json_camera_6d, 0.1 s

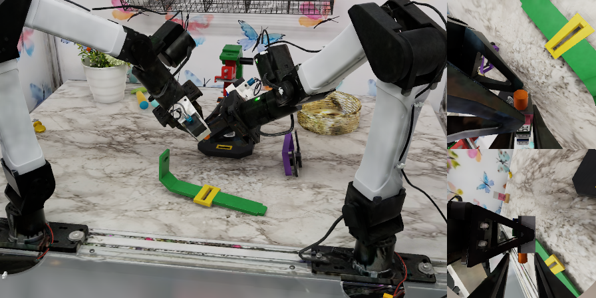R -27 -35 1077, -85 34 41, 53 61 59, 38. L -49 -40 1111, 53 62 58, -76 64 0, 22. Camera 617, 0 -88 -48
{"right": {"position": [-0.027, -0.035, 1.077], "rotation": [0.051, -0.713, 0.699, 0.527, 0.614, 0.588], "gripper": 0.038}, "left": {"position": [-0.049, -0.040, 1.111], "rotation": [0.370, 0.445, -0.815, -0.765, 0.644, 0.005], "gripper": 0.022}}

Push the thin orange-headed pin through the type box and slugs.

{"right": {"position": [-0.020, -0.034, 1.073], "rotation": [0.048, -0.706, 0.706, 0.528, 0.618, 0.582], "gripper": 0.038}, "left": {"position": [-0.048, -0.041, 1.109], "rotation": [0.365, 0.444, -0.818, -0.766, 0.643, 0.008], "gripper": 0.011}}
